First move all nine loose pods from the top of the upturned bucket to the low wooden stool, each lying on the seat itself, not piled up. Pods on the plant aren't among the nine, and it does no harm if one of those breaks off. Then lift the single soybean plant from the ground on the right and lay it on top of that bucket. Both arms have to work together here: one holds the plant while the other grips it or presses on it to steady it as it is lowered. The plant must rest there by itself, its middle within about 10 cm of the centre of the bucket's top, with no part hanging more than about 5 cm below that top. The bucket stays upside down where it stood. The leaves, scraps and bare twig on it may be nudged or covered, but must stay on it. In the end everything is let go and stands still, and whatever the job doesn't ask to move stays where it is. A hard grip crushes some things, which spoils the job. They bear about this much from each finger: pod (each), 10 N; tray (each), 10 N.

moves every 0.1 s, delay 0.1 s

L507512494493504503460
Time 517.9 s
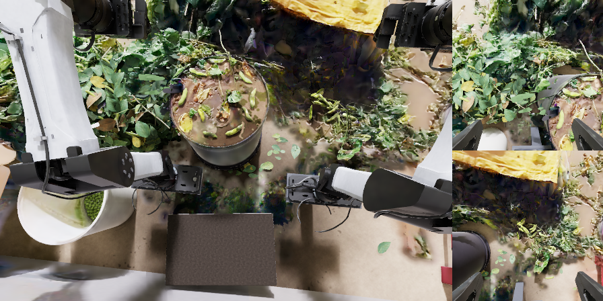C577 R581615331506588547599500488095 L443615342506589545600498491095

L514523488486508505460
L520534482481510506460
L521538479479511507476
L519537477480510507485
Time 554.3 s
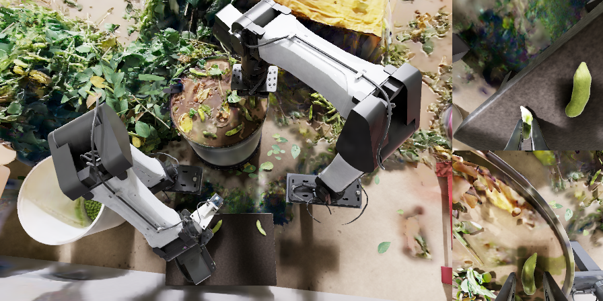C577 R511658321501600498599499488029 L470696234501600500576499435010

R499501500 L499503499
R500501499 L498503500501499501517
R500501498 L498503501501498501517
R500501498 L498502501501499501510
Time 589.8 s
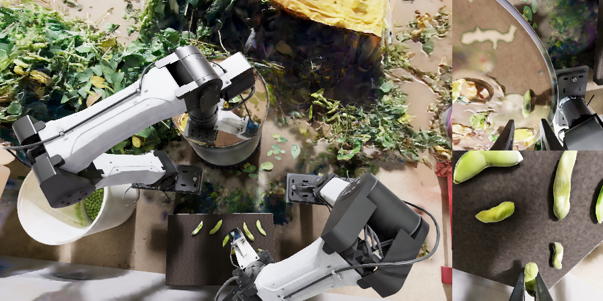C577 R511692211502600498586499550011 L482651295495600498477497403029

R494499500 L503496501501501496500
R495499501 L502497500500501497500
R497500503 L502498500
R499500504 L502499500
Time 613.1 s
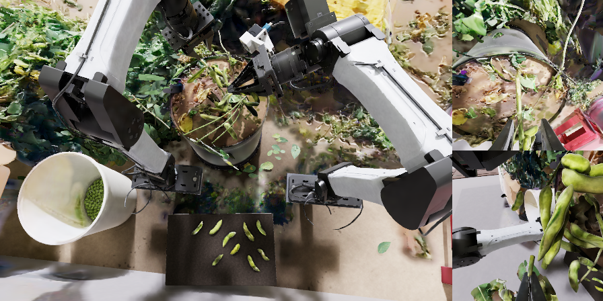C577 R496623308408533477535594496003 L481638339522597498580483558030

L501528499
L504519504
L505511506505501499500
L504503506505500499500
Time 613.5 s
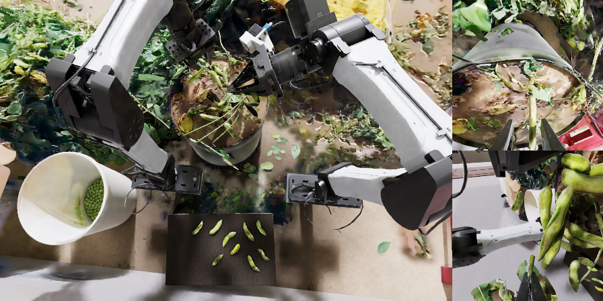C577 R496623308408533477535594496003 L480646338521598493580487559030

L503500504505500499500
L502498502504500499500
L501498501503501500500
L501497500503501500470
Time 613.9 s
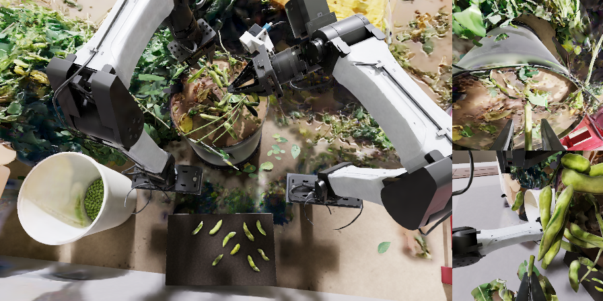C577 R496623308408533477535594496003 L481647339521598495580486559030

L501497500503501500470
L501498500503501500489
L501498500
L502498501
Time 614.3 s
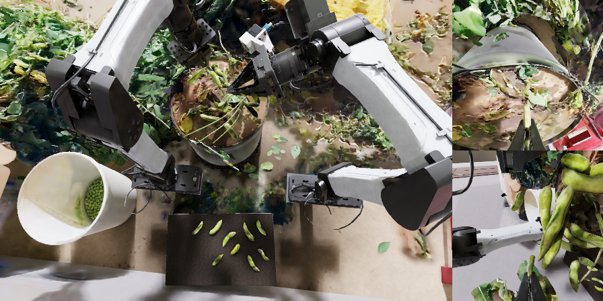C577 R496622308409533477535594497003 L481646339522597496579485559005

L502499501
L502499501
hold
R500504501 L502502501
R500506501 L502504501
R500511501 L502510501
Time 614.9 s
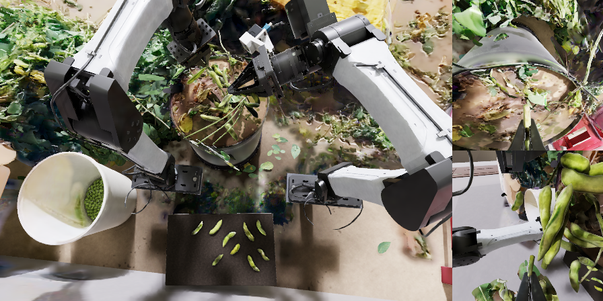C577 R496623307409533477535594497003 L481647339522598496579485559005

R500515501 L501513501
R500517501 L501515501
R500515502 L501513501
R500512502 L501510501
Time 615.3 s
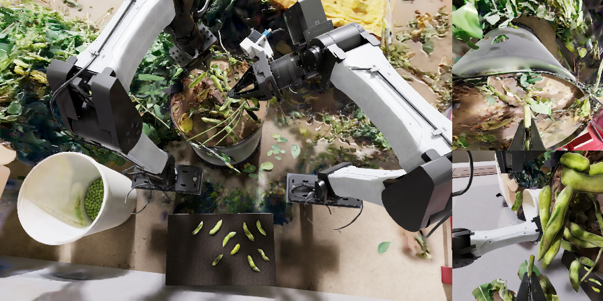C577 R496628307409533477535594496003 L481652339522598496579485559005

R500510502 L501508502
R500510502 L501508502
R500509502 L501507502
R500508502 L501506502
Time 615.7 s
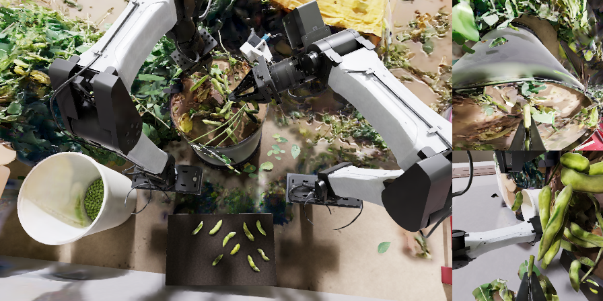C577 R496630307409533477535594496003 L481654339522598496579485559005

R500507502 L500505502
R499506502 L500504502
R499505502 L500503502
R500504502
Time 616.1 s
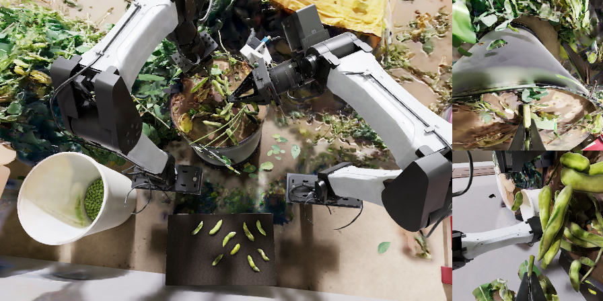C577 R496632307409533477535594496003 L481656339522598496580485559005

R500503502
R500502502
R500502501
R500502502
R500502501
R500502501
R500502501
R500502501
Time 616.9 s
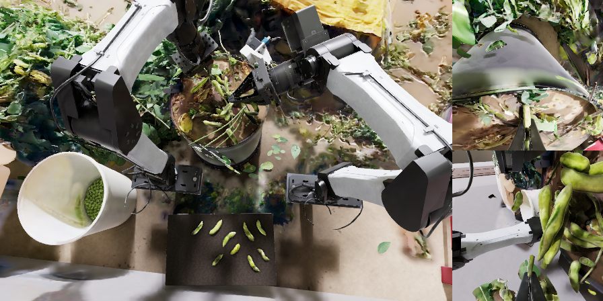C577 R496632307408533477535594496003 L481656339521598497580484558005

hold
hold
R500501501500500499532
R500501501500500499532
R500501500500500499522
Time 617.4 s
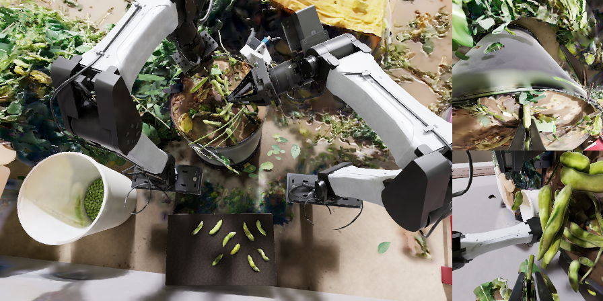C577 R496633307409533477535594496033 L481656340522598498581483557005

L499500498
L499500497
L499500497
L499500497
L499500497
R503498502 L499500497
R506497503 L499500498
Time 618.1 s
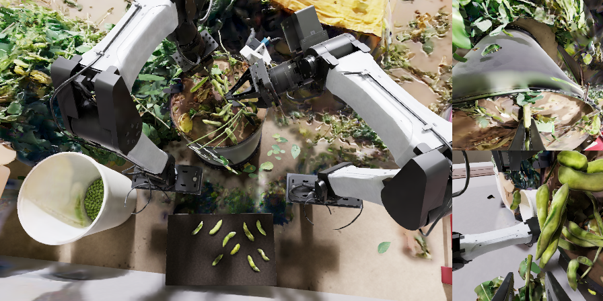C577 R496633307409534477536593495033 L481656340522598498581483557005

R512494507
R517492510
R522490511
R524489507
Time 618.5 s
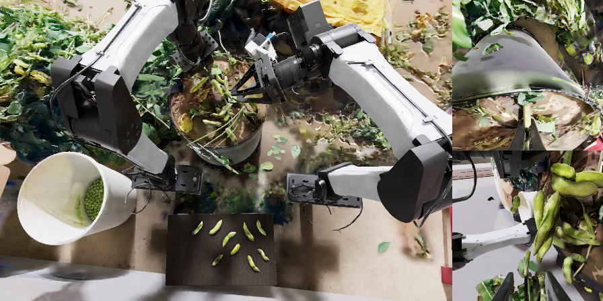C577 R500632311409536479537593496033 L481656339522598498580483557005

R517490501499498502500
R515490498498497503500
R514490497498498503500
R514489501498499503500
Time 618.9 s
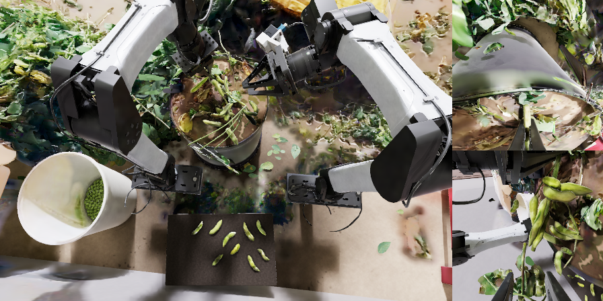C577 R506630314410536478538593498033 L481656339522598497580484558005

R511490501498499503500
R508490499499500504500
R508491498500501505500
R509491499500502505500
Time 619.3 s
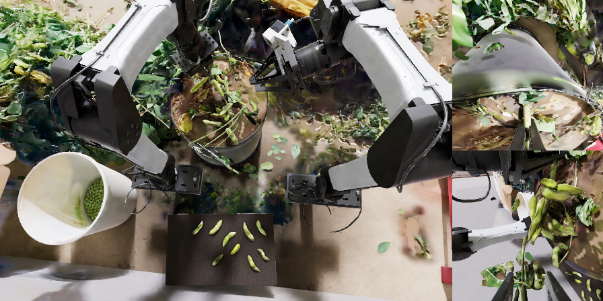C577 R509629315409536478537593499033 L481656339522598497580484558005

R508490500500502506500
R507490499500502506500
R506490500500502506500
R504491500499502505500
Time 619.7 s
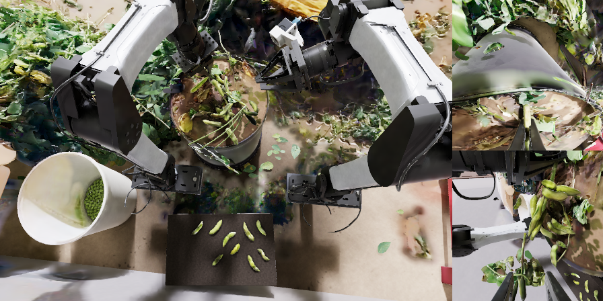C577 R512628315408534481535594502033 L481656339522598497580484558005

R501492499498502505500
R500493499498501504500
R499494499497502504500
R500494499497502503500
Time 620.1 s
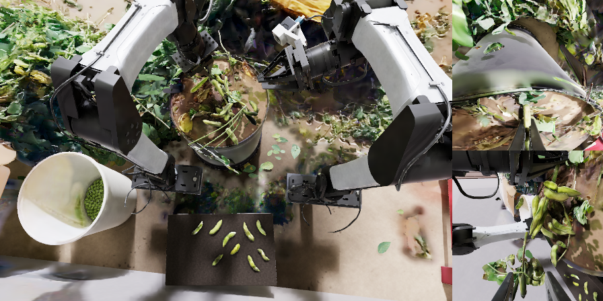C577 R513628315408533481533594503033 L481656339522598497580484558005

R500494499497502503500
R500495499497501503500
R500496499497501502500
R500498499
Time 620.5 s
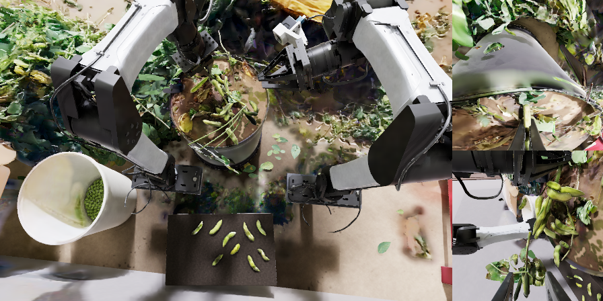C577 R513626315407530482531595500033 L481656339522598497580484558005

hold
hold
hold
hold
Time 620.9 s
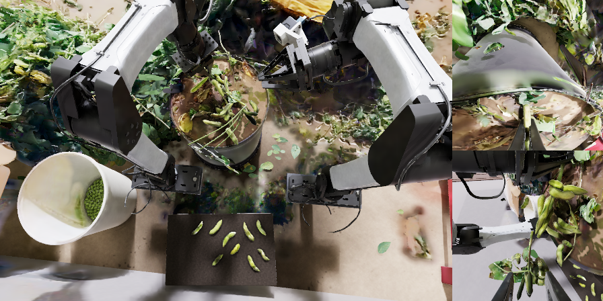C577 R513626315406530482530595499033 L481656339522598497580484558005

L500500500500500500520
L500500500500500500520
L500500500500500500515
hold
hold
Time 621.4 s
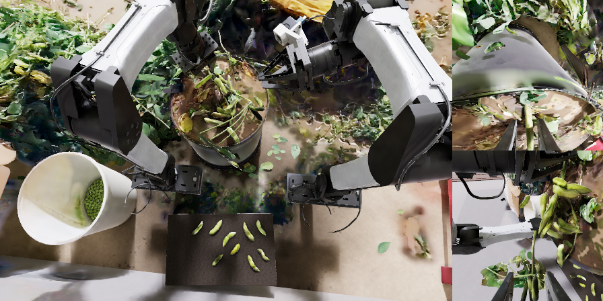C577 R513626315406530482530595499033 L481656339522598497580484558023

hold
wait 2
L499497501
L499494501
L497484501
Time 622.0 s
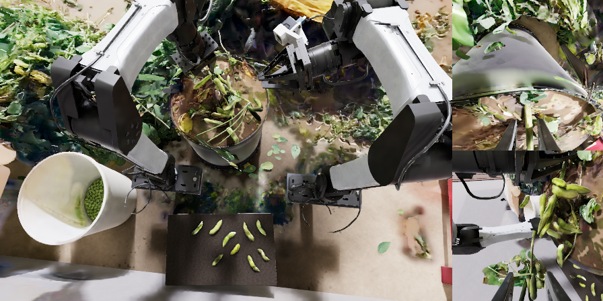C577 R513626315406530482530595499033 L481656339522598497580484558023

L495476501
L492465501
L489460499
L487456496501500499500
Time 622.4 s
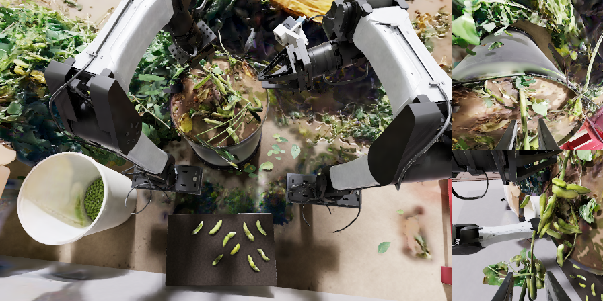C577 R513626315406530482530595499033 L480645341523597501579481558023

L486456494503500498500
L489473492
L494485492
L498496493
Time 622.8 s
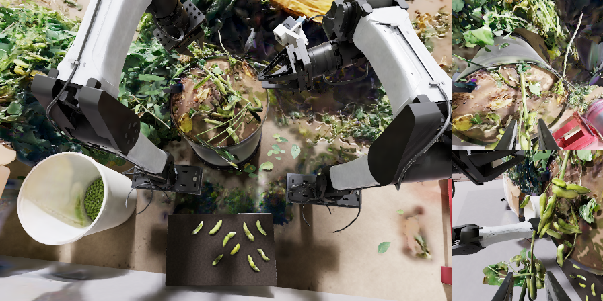C577 R513626315406530482530595499033 L476634341524597505579478558023

L500500496
hold
hold
hold
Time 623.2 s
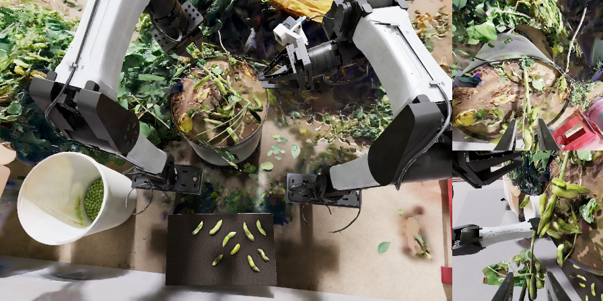C577 R513626315406530482530595499033 L476634340524597503579479557023

hold
hold
hold
hold
